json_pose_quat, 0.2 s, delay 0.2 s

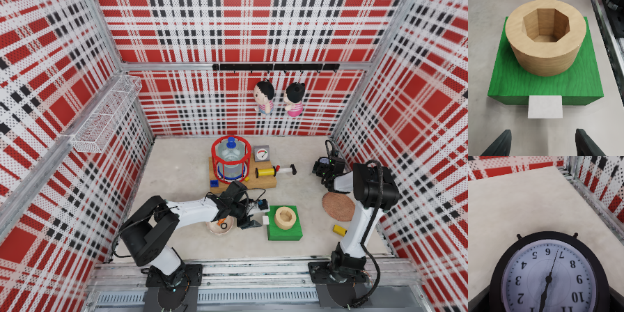R 489 -422 29, 82 -28 -50, -32 -95 0, 90. L 185 -20 79, -1 -76 -65, -100 2 -1, 60. Camera -140 91 837, 66 -2 -75, -2 -100 1
{"right": {"position": [0.489, -0.422, 0.029], "rotation": [0.081, 0.854, -0.140, 0.494], "gripper": 0.090}, "left": {"position": [0.185, -0.020, 0.079], "rotation": [0.298, 0.635, -0.648, 0.296], "gripper": 0.060}}

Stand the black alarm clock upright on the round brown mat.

{"right": {"position": [0.489, -0.422, 0.030], "rotation": [0.081, 0.854, -0.138, 0.494], "gripper": 0.074}}
